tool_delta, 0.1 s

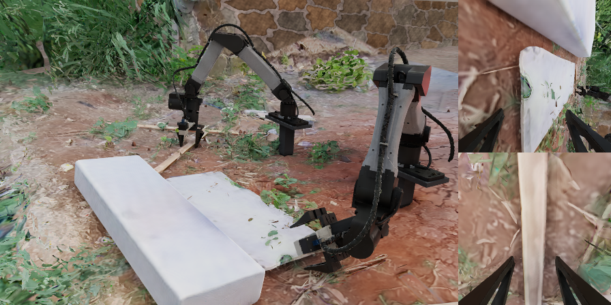R -168 524 1607, -10 95 -29, -97 -3 24, 63. L 167 504 799, -72 55 41, -29 -79 55, 93. Camera 550, 0 33 94, 100 0 0

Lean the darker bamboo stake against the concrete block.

R503498505500500500499 L514508487497500499500
